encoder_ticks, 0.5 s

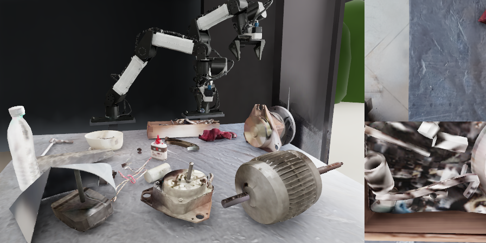R joints 59 128 116 -77 4 63, 237 139 101, 7 -3 -100, -8 -100 2, 19. L joints 32 80 100 -88 15 29, 255 339 310, 45 -2 -90, -1 -100 2, 94. Camera 1408 -282 369, -93 26 -26, 27 96 0
2716,3507,3367,1171,2092,2765,19,2411,2956,3185,1051,2213,2382,94

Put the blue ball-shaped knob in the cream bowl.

2716,3506,3377,1168,2090,2763,8,2411,2956,3185,1051,2213,2382,94
